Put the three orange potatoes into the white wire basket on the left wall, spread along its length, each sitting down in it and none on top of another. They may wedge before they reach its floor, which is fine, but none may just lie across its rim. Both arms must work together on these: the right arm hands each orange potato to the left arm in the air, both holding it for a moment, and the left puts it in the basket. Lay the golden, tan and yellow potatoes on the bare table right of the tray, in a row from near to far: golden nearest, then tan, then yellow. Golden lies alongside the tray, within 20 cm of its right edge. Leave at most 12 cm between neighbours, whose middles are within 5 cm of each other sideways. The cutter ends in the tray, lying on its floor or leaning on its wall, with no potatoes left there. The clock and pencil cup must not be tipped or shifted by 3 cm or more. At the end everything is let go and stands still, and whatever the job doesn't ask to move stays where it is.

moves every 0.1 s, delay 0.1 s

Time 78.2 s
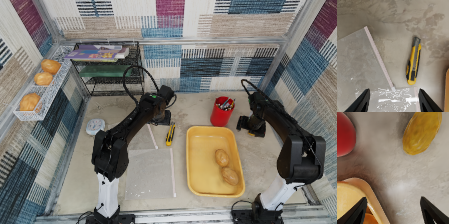C550 R598696373505598518593502464080 L494685389502594534599502488068

R463490469499478499500 L532534501485507500495
R464492469499478499500 L532535500485508501500
R464495468499478499500 L532536498484508501500
R465496467499478499500 L519528493486507502500
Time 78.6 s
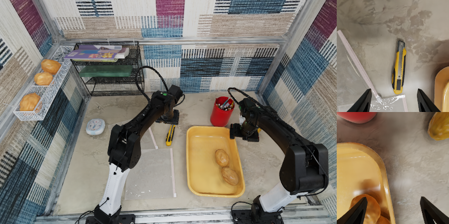C550 R586697364502599516599500487080 L505693394508596527598497482064

R465497468499479500500 L507520488489505503500
R476495478500485500500 L497512484491503504500
R479495480500487500500 L496507488493502504500
R480495481501488500500 L496507489494502504500
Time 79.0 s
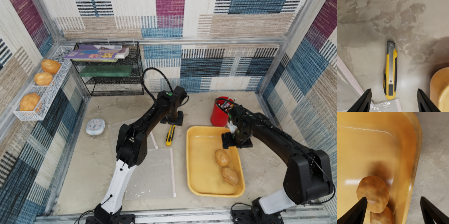C550 R578698357500599514600499505080 L508696393508597522598496480064

R478495479500487500500 L496507490494502503500
R484493485501490501500 L497508492495502503500
R488492489502492501500 L498508494496502503500
R490493488501493501500 L499507497497501502500
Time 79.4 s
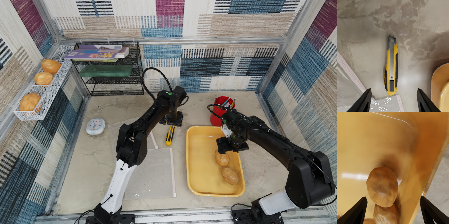C550 R573699352499599512599499515080 L507697391507598518598497479064

R488493488501493501500 L500504498
R488493490502493501500
R490493490502494501500
R490493490502495501500 L501498501
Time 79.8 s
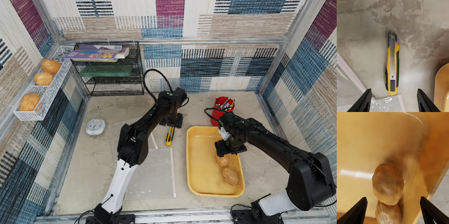C550 R570700349499599511598498522080 L507699391505599516598498478064

R490492492502495501500 L501498501
R490492492502495501500 L501498501
R493492494502496501500
R496492495502498501500
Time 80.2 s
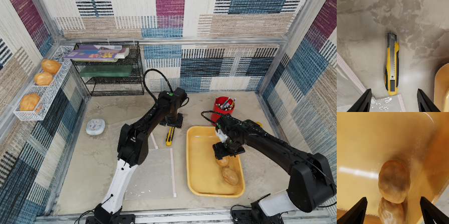C550 R568701348499599510597498526080 L507698391506599516598498478064

R497491497
R498491497
R498491497
R498491497
R498492497
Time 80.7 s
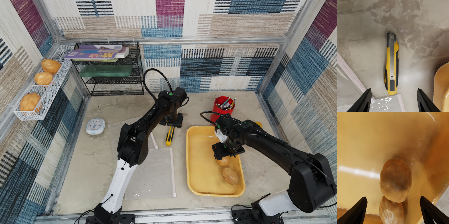C550 R567700348498599512596499527080 L507698391506599516598498478064

R499496497
R500499498
hold
hold
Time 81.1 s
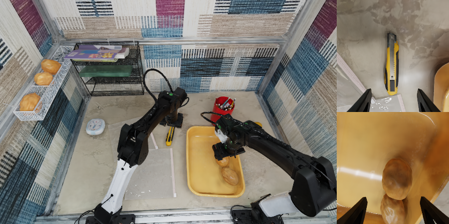C550 R567699347498599513596499527080 L507698391506599516598498478064

hold
hold
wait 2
R502510502498502500500 L498510501
R504521502496504499500 L495520501
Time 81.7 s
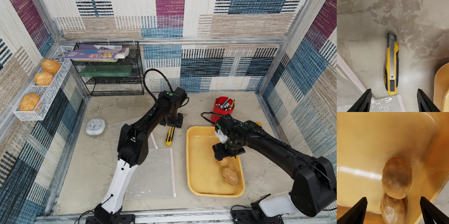C550 R567699347498599512596499527080 L508699391506598517598498478064

R504532503496504499500 L494530500
R502539504497503499500 L495529501
R501538506499503500500 L499521505504500498500
R499534510 L501517507505500497500
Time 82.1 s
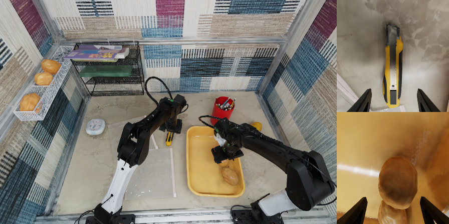C550 R568708345501600507597498526080 L507712389504599513598499478064

R499529511502502501500 L500514506505500497500
R499526511502502501500 L499510506504500498500
R500523509502502501500 L499508506504500498500
R500522508502502501500 L499507505503500498500
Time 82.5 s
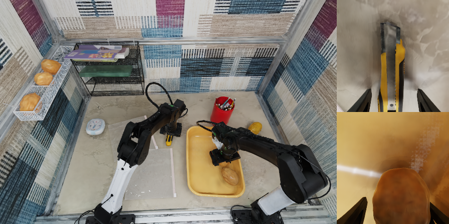C550 R567716347500600507597498525080 L507718390505599515598498478064

R501516506 L497506502
R501511505 L497503501
R502506504 L496500500
R503506503 L496500499
